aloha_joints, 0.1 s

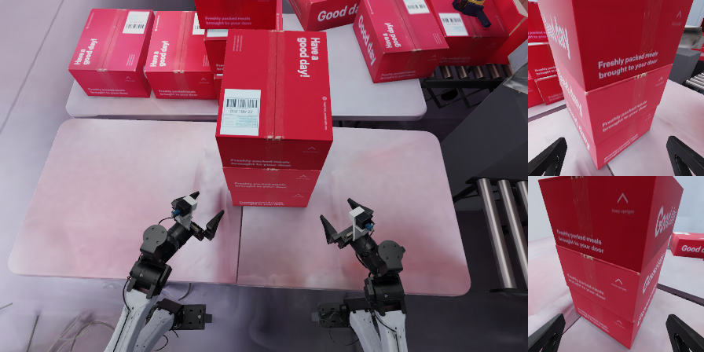R joints 5 42 57 -20 -25 -2, 263 -215 411, 86 50 -8, 50 -87 -1, 94. L joints -19 52 59 -15 19 1, 289 152 400, 78 -61 -13, -61 -79 3, 94. Camera -17 0 1248, 42 -1 -91, -1 -100 1
[-0.333, 0.906, 1.035, -0.266, 0.331, 0.010, 0.99, 0.080, 0.727, 0.992, -0.355, -0.438, -0.037, 0.99]

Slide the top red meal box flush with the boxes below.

done
